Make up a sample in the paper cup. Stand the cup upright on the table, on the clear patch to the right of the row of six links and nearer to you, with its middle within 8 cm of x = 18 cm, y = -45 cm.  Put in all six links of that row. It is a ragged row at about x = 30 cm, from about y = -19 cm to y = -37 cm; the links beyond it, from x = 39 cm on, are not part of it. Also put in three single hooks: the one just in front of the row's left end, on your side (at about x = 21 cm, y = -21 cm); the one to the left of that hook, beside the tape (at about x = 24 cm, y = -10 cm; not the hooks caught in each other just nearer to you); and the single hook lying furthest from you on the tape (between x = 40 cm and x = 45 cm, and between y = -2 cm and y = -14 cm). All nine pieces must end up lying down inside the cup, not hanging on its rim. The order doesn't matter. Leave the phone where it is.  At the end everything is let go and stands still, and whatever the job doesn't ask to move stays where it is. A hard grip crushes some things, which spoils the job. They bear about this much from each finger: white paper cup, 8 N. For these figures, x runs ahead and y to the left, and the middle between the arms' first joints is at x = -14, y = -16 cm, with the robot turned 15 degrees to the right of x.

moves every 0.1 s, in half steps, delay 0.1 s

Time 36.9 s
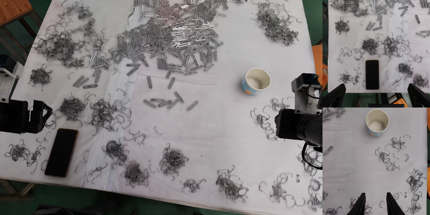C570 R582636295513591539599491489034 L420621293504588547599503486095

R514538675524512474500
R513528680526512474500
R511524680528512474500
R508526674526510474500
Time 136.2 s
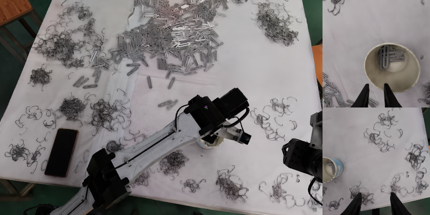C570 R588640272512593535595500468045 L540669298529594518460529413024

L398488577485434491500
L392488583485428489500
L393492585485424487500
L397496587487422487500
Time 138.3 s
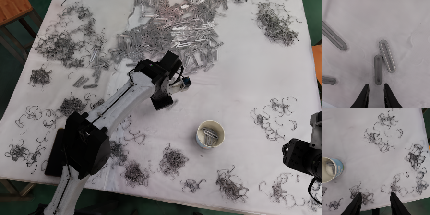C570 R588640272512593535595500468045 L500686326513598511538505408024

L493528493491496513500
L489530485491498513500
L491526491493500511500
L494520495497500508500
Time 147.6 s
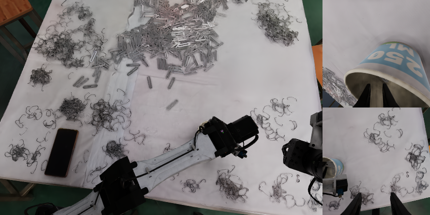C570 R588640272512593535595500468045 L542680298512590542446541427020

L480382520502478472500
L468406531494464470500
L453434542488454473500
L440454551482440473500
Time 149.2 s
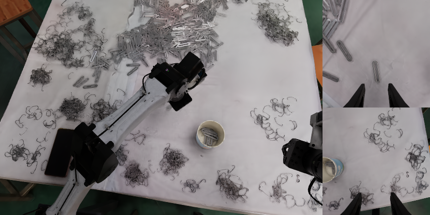C570 R588640272512593535595500468045 L513677325516596524558511419036

L492546503486478495500
L498534498490488499500
L500526498494492498500
L498522498494494500500
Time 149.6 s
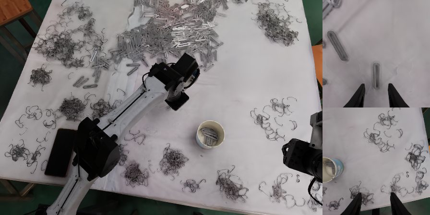C570 R588640272512593535595500468045 L512684326515597519566505425036

L496516498496496500500
L496510498
L496506500
L496504498
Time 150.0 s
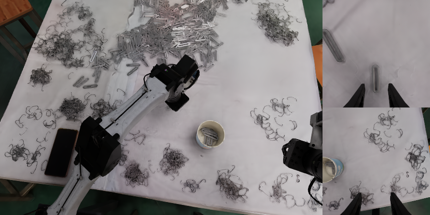C570 R588640272512593535595500468045 L512686326515597518566504425036

L496504498
L496504498
L496506498
L496504498
L496504498
L496504498
L494504498
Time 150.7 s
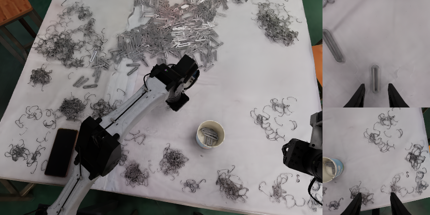C570 R588640272512593535595500468045 L512686326515597518567503426036

L496504498
hold
hold
hold
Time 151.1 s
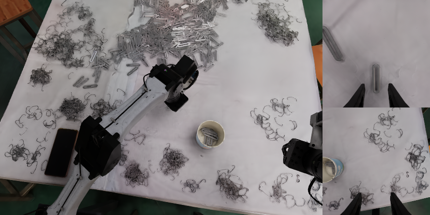C570 R588640272512593535595500468045 L511687325515597517567503426036

L498508500498500500500
L496520498496500502500
L494528498
L494534498496500504500
L496532498
L498526500498500502500
L498520500498500502500
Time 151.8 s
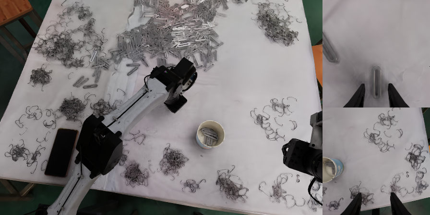C570 R588640272512593535595500468045 L510691325513598515567502426036

L500516500
L500512500
L500508502
L500508502
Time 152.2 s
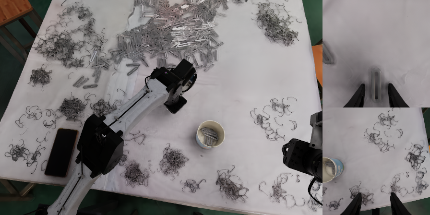C570 R588640272512593535595500468045 L510692325513598515567502426036

L500508500
L500508502
L500508502
L500506502
L500506502
L500506502
L500506500
L500506500
L500506500
L500506500
L500506500498500502495
L498506500498500502495
L498506496498500502494
L495506492496502502494
L493506493496500502494
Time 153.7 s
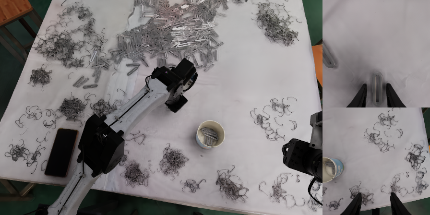C570 R588640272512593535595500468045 L511692326513598516567503426030

L493506491496500502494
L493506491496502502494
L493506489496502502494
L495506486496502502494
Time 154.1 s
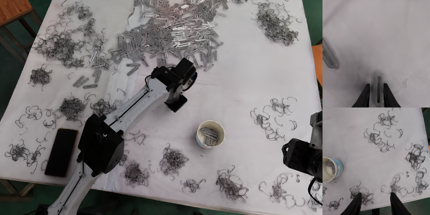C570 R588640272512593535595500468045 L511692327513598516568503426021

L495506486494502502494
L495506486494502502494
L495506484494502502495
L497506484494502502495
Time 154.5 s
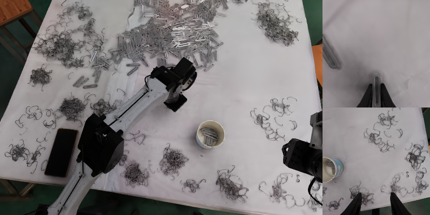C570 R588640272512593535595500468045 L511692327513598517568503427014

L497506484494502502495
L497506486494502502495
L497486490498502500507
L497468490502502498500
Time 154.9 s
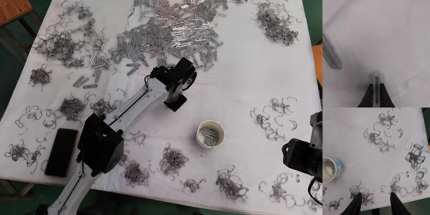C570 R588640272512593535595500468045 L510692327513598517568503427012

L499430492507502493500
L502394494513502487500
L506356498519502482500
L514318505526502478500
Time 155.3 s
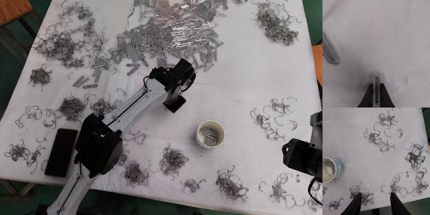C570 R588640272512593535595500468045 L509692326513598516568503427013

L536304497530506473500
L553308482530510475500
L571334456524516478500
L583356435521518482500
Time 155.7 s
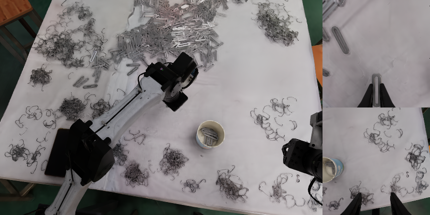C570 R588640272512593535595500468045 L512677323518596520566503425013

L591380414517522485500
L599388404515524485500
L595406410515522483500
L590422420515518483500
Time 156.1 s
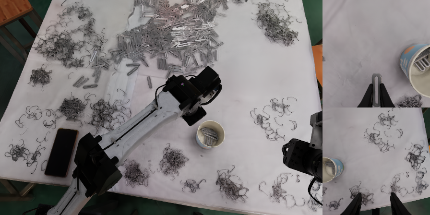C570 R588640272512593535595500468045 L524672310521596518556503417013

L572444442513512485500
L561452459513510485500
L550456478513506485500
L543462488513504485500
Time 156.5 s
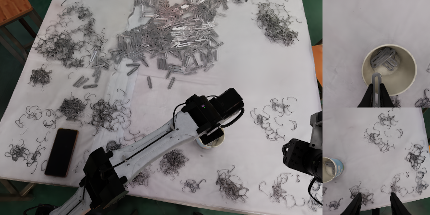C570 R588640272512593535595500468045 L537671294526595516545503411013

L538464495511502485500
L532466497511500487500
L528468498511500487500
L526468498509500489500
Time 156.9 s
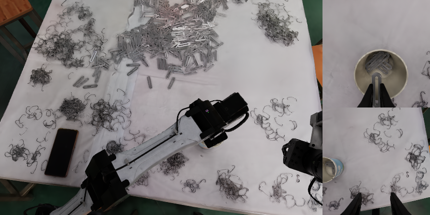C570 R588640272512593535595500468045 L540671293528595517544503410013

L522464502509500489500
L521456508511498487500
L519450511511498487500
L519448511511498487500
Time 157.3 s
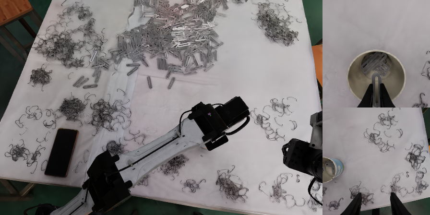C570 R588640272512593535595500468045 L541673291527595516543503410013

L519450511511498487500
L519450511511498487500
L517452509511500487500
L515456507509500489500
L508462505507500491500
L504464504505500494500
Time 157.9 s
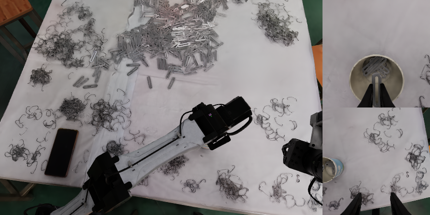C570 R588640272512593535595500468045 L543671292529594519543504410013

L502472502504500494500
L500476500
L500484500
L498496500
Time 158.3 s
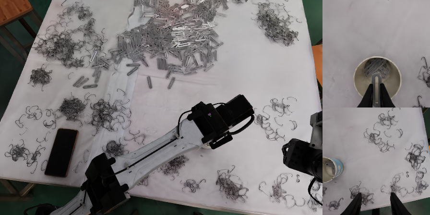C570 R588640272512593535595500468045 L544667293532592521544505410013

L496510498
L496516498
L496516498
L496514498
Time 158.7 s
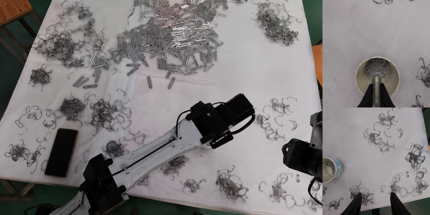C570 R588640272512593535595500468045 L544665293533592521544505410013

L498510500
L498508500
L500506500
L500506500
L500506500
L498526502496500506500
L498546502495500508500
L500568500493500513500
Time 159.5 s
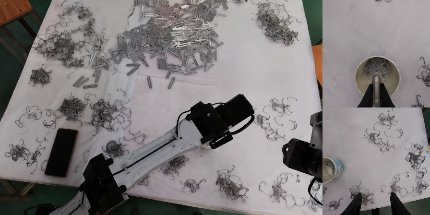C570 R588640272512593535595500468045 L544666293533592521544505410013

L500590500491500517500
L500590500491500517500
L500576500493500513500
L500548500495500508500
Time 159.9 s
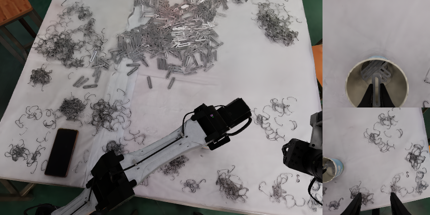C570 R588640272512593535595500468045 L543677292527595517543504410013

L502530502496500504500
L502524502498500504514
L502526500498500504510
L500524500498500504505
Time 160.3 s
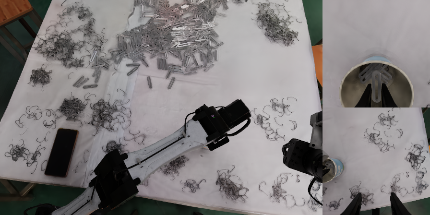C570 R588640272512593535595500468045 L543679292525595517543504410020

L500524500
L500524500
L500524500
L500522500
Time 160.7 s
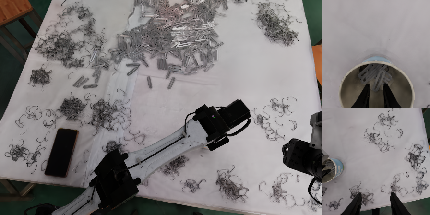C570 R588640272512593535595500468045 L543680292525595517543504410023

L500494500500500500500
L502464502504500494500
L502422502507500487500
L500392502511500481500
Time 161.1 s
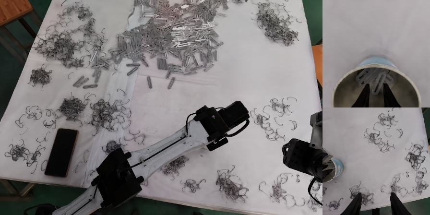C570 R588640272512593535595500468045 L543682292523596516543504410023

L484378503511496481500
L468370505511494481500
L448396508507488485500
L435430515503484490500
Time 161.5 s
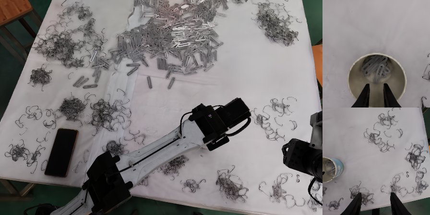C570 R588640272512593535595500468045 L541672292528594519544505410023

L406464524500476496495
L388478527498472498495
L364486531496466500495
L356484534498464498500
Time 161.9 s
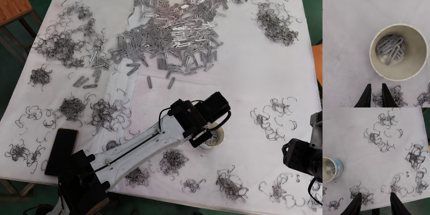C570 R588640272512593535595500468045 L525671294523596518554503416018

L350488536500462498500
L350494534500462498500
L352500532498462498500
L352504530498464500500
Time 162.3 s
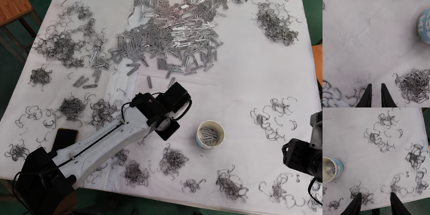C570 R588640272512593535595500468045 L499675299515597518570502429016

L364504525498466500500
L377504520498470502500
L409510513498480502500
L432518505496486504500
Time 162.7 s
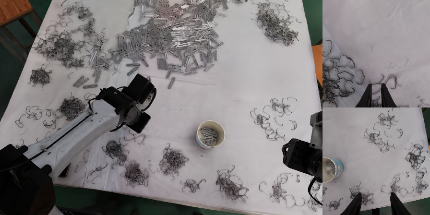C570 R588640272512593535595500468045 L476680304508598516583502444016

L460520497494494504500
L475524494492498505500
L485526491492502505500
L487530489490502505500
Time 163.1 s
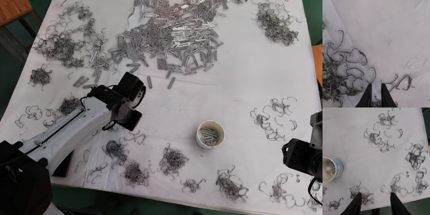C570 R588640272512593535595500468045 L470683305506599514586502449016

L489524489492502505500
L489516489494502504500
L489510489496502502500
L489506489
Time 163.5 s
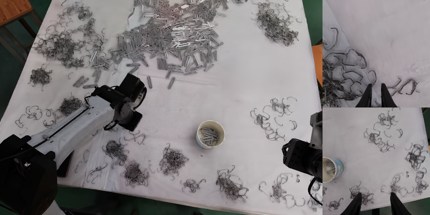C570 R588640272512593535595500468045 L470686305504599511586502449016

L491504489
L489504489496502502500
L489504489496502502500
L489504489
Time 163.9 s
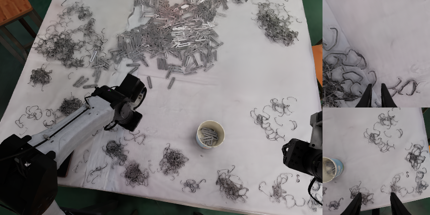C570 R588640272512593535595500468045 L470686305504599511586502449016

L493500493
L496498496
L500494498
L500496500
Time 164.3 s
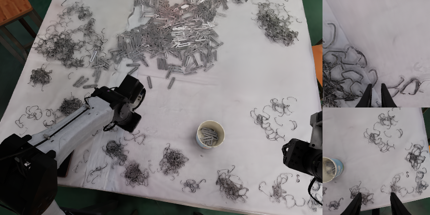C570 R588640272512593535595500468045 L469687304503599510586502448016

L500496500
L500496500
L500494500
L500494500
L500494502
L500494502
L500494500
L500506500498500502500
L500518498494500502500
L500526498492500505500
L500532498490500505500
L500538496491500507500
L500540496490500505500
L500534498492500505500
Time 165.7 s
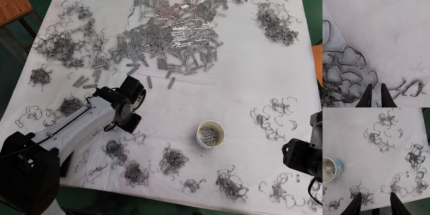C570 R588640272512593535595500468045 L468689303502600508585502448016

L502530500492500505500
L502528500494500504500
L502526502494500502500
L502520502
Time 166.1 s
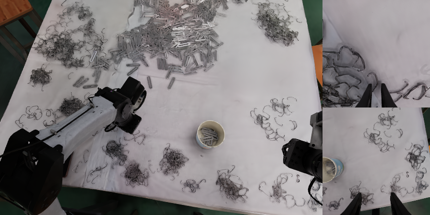C570 R588640272512593535595500468045 L468691303501600506585502448016

L504520502
L502520502
L502520504
L502516504
L504508506
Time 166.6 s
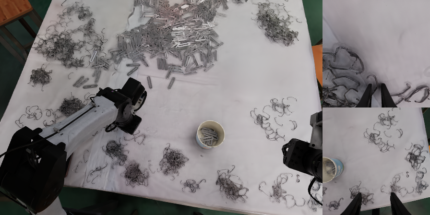C570 R588640272512593535595500468045 L468693302500600505585502448016

L502508502
L500508500
L500508498
L500508498
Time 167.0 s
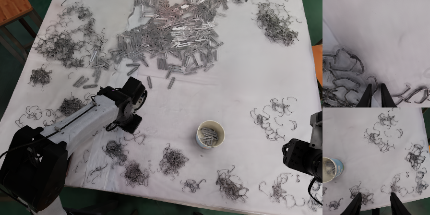C570 R588640272512593535595500468045 L468693303500600504585502448016

L500508498
L500506498
L500506498
L500506498
L500506498
L500506498
L500510498
L500512498
L500512498500500500495
L500512498500500500495
L498512498498500502495
L498512496498500502495
L498512496498500502495
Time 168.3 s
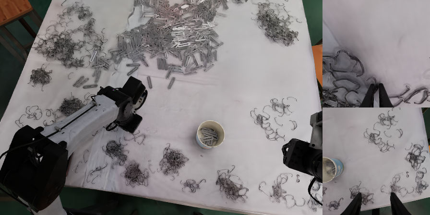C570 R588640272512593535595500468045 L468693303501600505585502448008

L498512494498500502495
L495512492
L495512492
L495512492
L498490494502500500507
L498468496508500495500
L502432500517500491500
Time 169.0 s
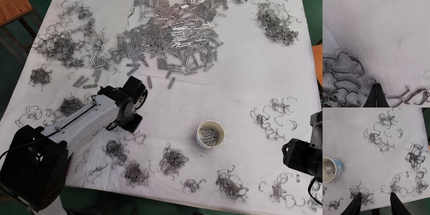C570 R588640272512593535595500468045 L468693304501600505585502448003

L504394504527500484500
L527370508533504481500
L547356510534508479500
L584378497527514482500
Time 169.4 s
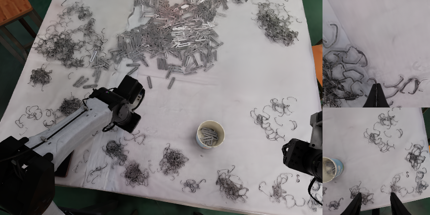C570 R588640272512593535595500468045 L469684304506599514585502448003

L617398486521522484500
L643408476517526487500
L652416472513526487500
L652426472509524489500
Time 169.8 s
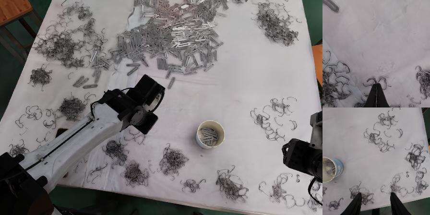C570 R588640272512593535595500468045 L489672303516596522577502436003

L648432468505524492500
L644438466505524492500
L644444464507526491500
L628462466505522494500
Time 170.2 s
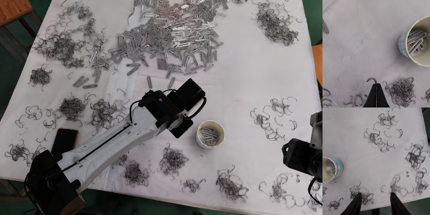C570 R588640272512593535595500468045 L516666299524594522565502424003

L614476469505522494500
L588486475504518496500
L569488480504514496500
L553480486504512496500
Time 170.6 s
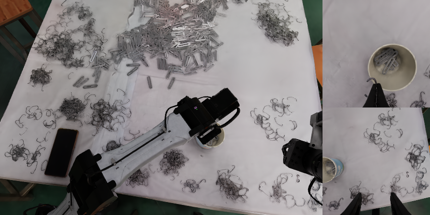C570 R588640272512593535595500468045 L536668296528594521556502417003

L543474486504510496500
L531468487506508496500
L523468486504508496500
L515468487504506496500
